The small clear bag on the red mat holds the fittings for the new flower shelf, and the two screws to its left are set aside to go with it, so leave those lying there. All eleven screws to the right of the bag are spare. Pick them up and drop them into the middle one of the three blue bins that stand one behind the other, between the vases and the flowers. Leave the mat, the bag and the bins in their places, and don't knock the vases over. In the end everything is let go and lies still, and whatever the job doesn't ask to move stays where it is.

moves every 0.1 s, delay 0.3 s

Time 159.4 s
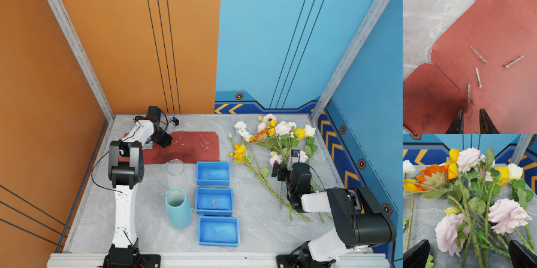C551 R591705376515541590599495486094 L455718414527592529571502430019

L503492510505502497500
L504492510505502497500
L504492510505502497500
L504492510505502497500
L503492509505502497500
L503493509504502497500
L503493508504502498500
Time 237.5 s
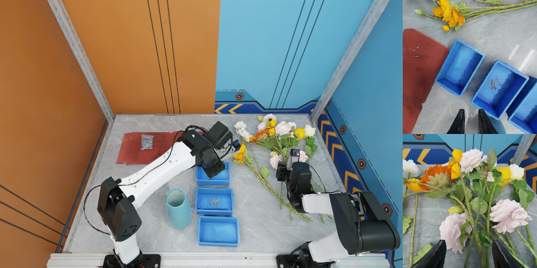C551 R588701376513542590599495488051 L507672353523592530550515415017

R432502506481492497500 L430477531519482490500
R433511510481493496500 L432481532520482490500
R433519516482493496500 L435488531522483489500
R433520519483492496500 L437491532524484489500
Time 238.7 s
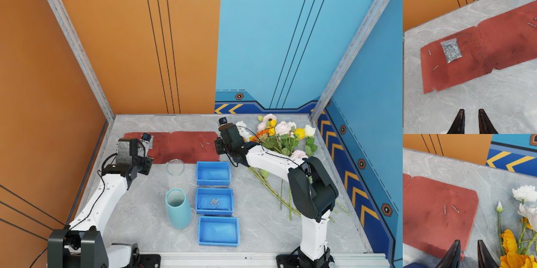C551 R517694401480564574596497528022 L438688370503572570595519476017

R474542508490490497500 L487498530531483494500
R482535504492493498500 L490491529530485495500
R491523499494495498500 L495476527527490497500
R494513497496496498500 L497469523523494498500
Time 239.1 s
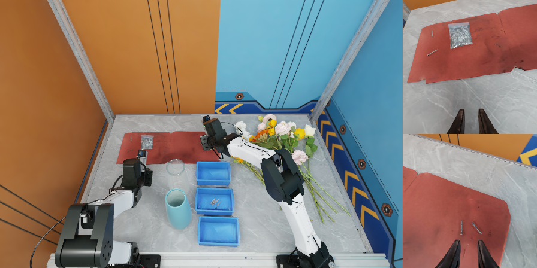C551 R502708412473570566592500538022 L432710370494563578599513497017

R497507496497497498500 L497464520519496499500
R498505497498498499500 L498469516515498499500
R498506497 L499477512511498499500
R498507496498498499500 L499480510509499500500
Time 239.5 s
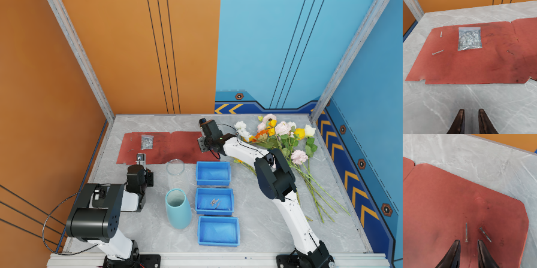C551 R499714413471573562591501541022 L431713374488552585599511508017

R498507496498498499500 L499481509508499500500
R498507496498498499500 L499482509508499500500
R498507497 L499482509508499500500
R499507497 L499482509508499500500
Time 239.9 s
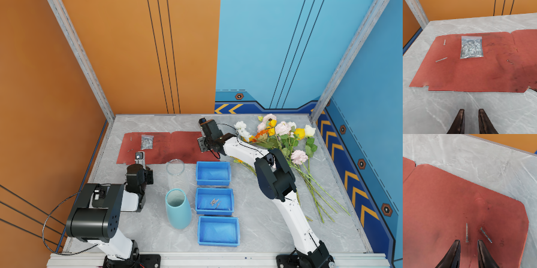C551 R499714413471573562591501542022 L431710375487548587599510509017

R499507497 L499482509508499500500
R499507497 L499482509508499500500
R499507497 L500483508507500500500
R499507497 L500486507506500500500
R499507497 L500490505504500500500
R500506498 L500491504503500500500
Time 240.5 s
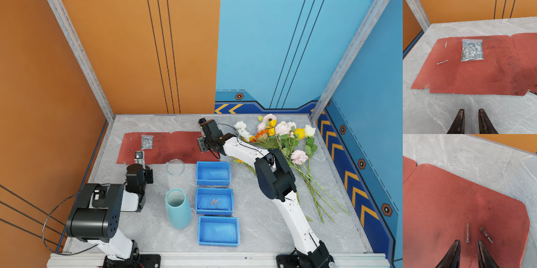C551 R499714413470573561591502542022 L430709376487546588599509510017

R500505498 L500493504
R500502498 L500493504
L500493504
L500493504
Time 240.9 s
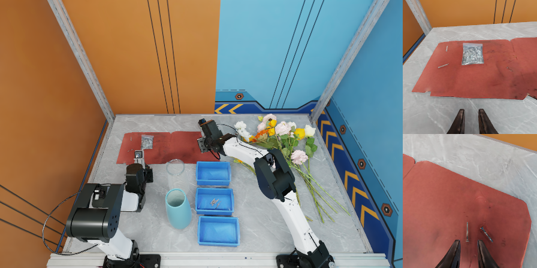C551 R499715412471574560591501543022 L430708376487544589599509511017

L500493504
L500493504
L500493504
L500493504
L500493504
R498502501 L500493504
R497504502 L500494503
R496506504 L500496501
R496507505 L500497500
R496507505500499501500
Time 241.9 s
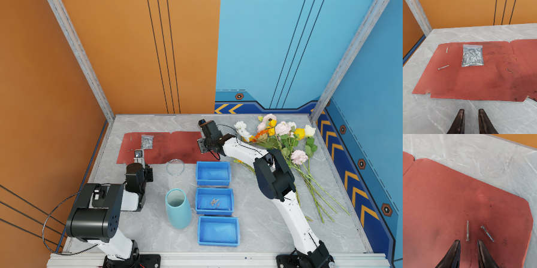C551 R499716412471574560590501543022 L430707377487543589599509511017

R496506504
R496505505500499501500
R497505505
R498505504500500500500
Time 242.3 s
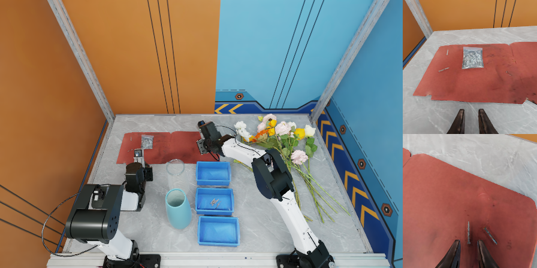C551 R498719412471575559590501543022 L430706377487542590599509511017

R499506503
R499507503499501500500
R499505503
R499505503
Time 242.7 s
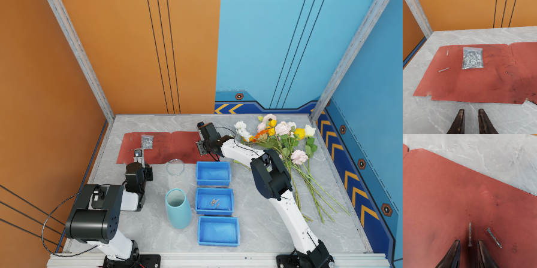C551 R498721412471576558590501544022 L430706377487542590599509511017

R500500500500500500500
hold
hold
hold
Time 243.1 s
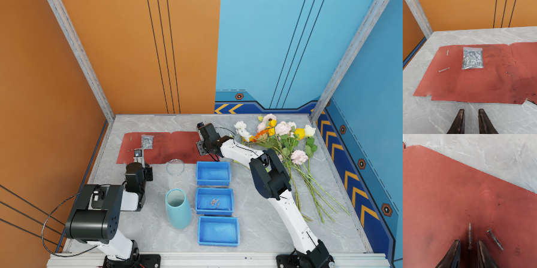C551 R498722412471576558590501544022 L430706377487542590599509511017

R501506499
R501511498498500499500
R501511499498500499495
R501511499498500499495
R501511499498500499494
R501511498498500499494
R501511498498500499494
R502511498498500499495
R502511498498500499495
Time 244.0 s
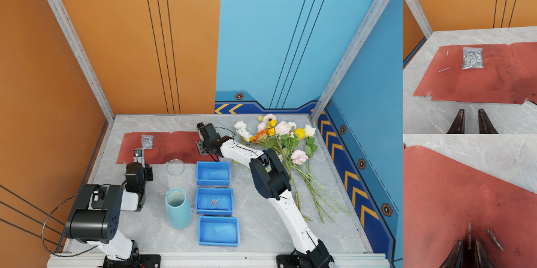C551 R498722413471576558590501544015 L430706377487542590599509511017

R502511498498501499495
R503511498
R503511499
R503511499
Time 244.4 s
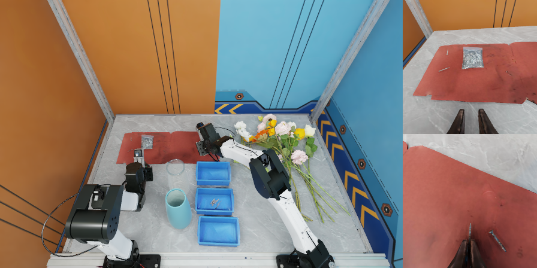C551 R497722412470576557590502545003 L430706377487542590599509511017

R503511499
R503493499499501499507
R502475500500501499500
R506463494
R508451488
R510443483
R512435480504501502500
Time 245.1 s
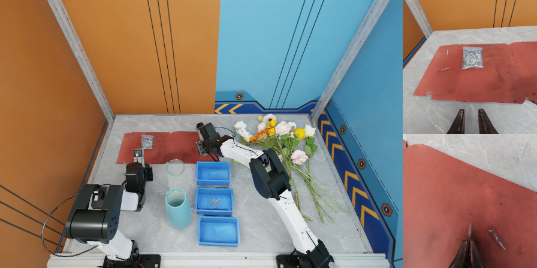C551 R497722412471578556590502544003 L430706377487542590599509511017

R508438486506501503500
R507448491506501503500
R505463496505501503500
R505474498504502502500
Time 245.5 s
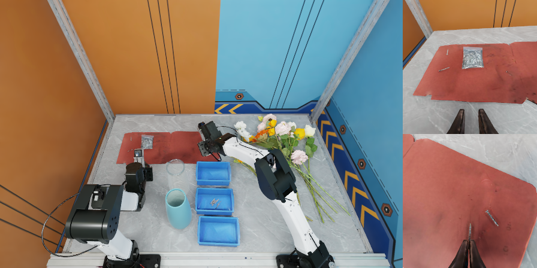C551 R500715406472580553589501545004 L430706377487542590599509511017

R503476500504502502500
R502473501504502502500
R502472502505502502500
R502472502505502503500
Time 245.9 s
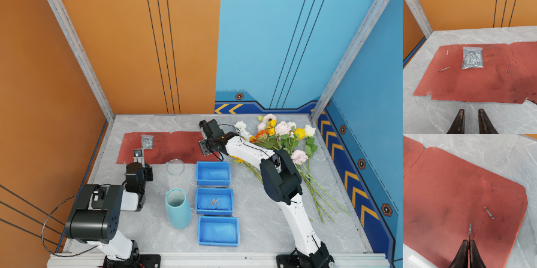C551 R501711404471579554589501545004 L430706377487542590599509511017

R501472503505502503500
R501472503505502503500
R501472503505502503500
R501472503505502503500
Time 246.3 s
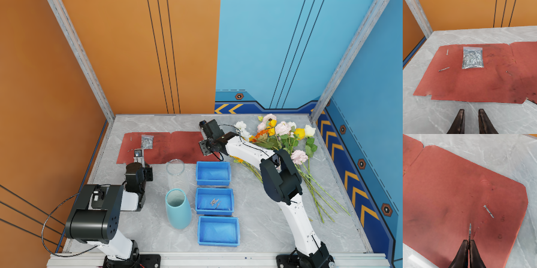C551 R501711404472579554589501545004 L430706377487542590599509511017

R501472503505502503500
R501473502505501503500
R501477502504501502500
R501487502
R501498501
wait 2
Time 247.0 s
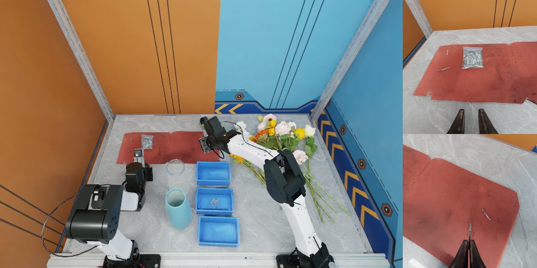C551 R501704404470577557590502545004 L430706377487542590599509511017

R503495491499499500500
R506489480498498500500
R510485457497494500500
R511480439496490501500
R511481427494487502500
